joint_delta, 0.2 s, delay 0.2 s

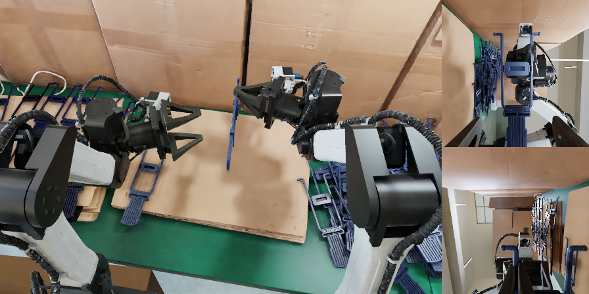R joints 13 111 60 50 -61 90, 427 16 210, 28 96 -1, -2 0 -100, 4. L joints 4 93 29 64 70 -90, 336 94 186, 41 -91 0, 2 0 100, 74. Camera -111 -32 728, 59 10 -80, 16 -99 0

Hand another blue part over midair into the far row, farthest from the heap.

R500500500500500500496 L472506500518479487499
